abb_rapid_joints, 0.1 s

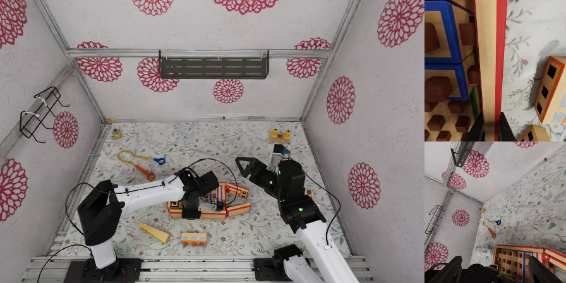R joints 15 45 42 -16 -21 49, 270 -170 279, 77 57 -29, 14 -59 -79, 77. L joints -57 107 77 -60 -2 34, 190 20 63, 5 2 -100, -100 3 -5, 16. Camera -130 -65 890, 63 1 -77, 0 -100 -1
T_ROB_R: MoveAbsJ [15.2,44.9,41.7,-15.7,-20.6,49.4], vmax, fine, tool0;
T_ROB_R: g_MoveTo 76.9;
T_ROB_L: MoveAbsJ [-56.9,107.0,77.4,-59.9,-1.9,34.1], vmax, fine, tool0;
T_ROB_L: g_MoveTo 15.5;

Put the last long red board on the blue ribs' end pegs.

T_ROB_R: g_MoveTo 77.3;
T_ROB_L: MoveAbsJ [-57.3,107.7,78.3,-61.7,-0.5,33.8], vmax, fine, tool0;
T_ROB_L: g_MoveTo 0.0;
